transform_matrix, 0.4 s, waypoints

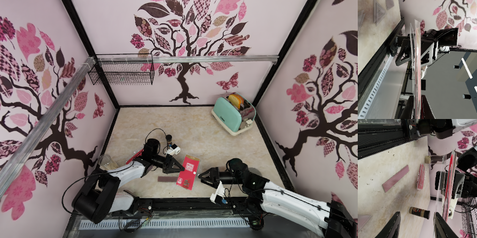R 101 -53 146, 10 92 -37, 14 36 92, 43. L 138 50 181, -33 -94 -9, -1 -9 100, 9. Camera -129 64 881, 64 -1 -76, -2 -100 -1
right matrix: -0.985 0.140 0.100 0.101 0.144 0.356 0.923 -0.053 0.094 0.924 -0.371 0.146; gripper: 0.043
left matrix: 0.945 -0.008 -0.326 0.138 -0.325 -0.091 -0.941 0.050 -0.023 0.996 -0.089 0.181; gripper: 0.009

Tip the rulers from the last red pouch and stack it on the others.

right matrix: -0.959 0.247 0.137 0.105 0.217 0.333 0.918 -0.097 0.181 0.910 -0.373 0.161; gripper: 0.092
left matrix: 0.953 -0.008 -0.303 0.140 -0.303 -0.067 -0.951 0.046 -0.013 0.998 -0.066 0.189; gripper: 0.002
